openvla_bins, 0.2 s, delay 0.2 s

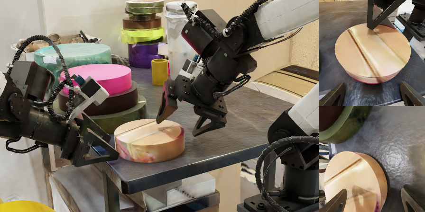R 38 36 862, -49 67 55, 86 32 39, 80. L -98 76 832, 88 31 35, 27 27 -92, 86. Camera 350, -3 -95 -32

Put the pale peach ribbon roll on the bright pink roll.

124 129 128 130 129 122 218 132 127 127 128 124 130 232
